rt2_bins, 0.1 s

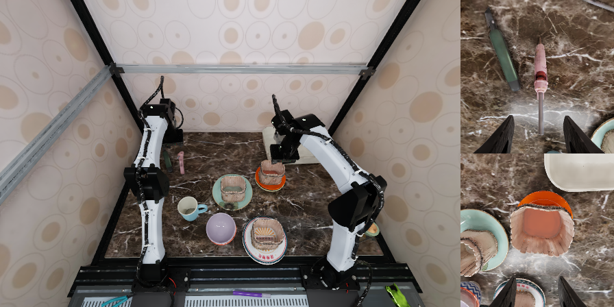R 384 -144 204, 18 5 -98, 5 -100 -5, 44. L 501 312 174, 24 3 -97, 12 -99 -1, 50. Camera -57 66 794, 64 -2 -77, -1 -100 1

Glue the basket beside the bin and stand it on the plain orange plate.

0 128 128 128 128 128 128 134 128 128 128 128 128 128 116
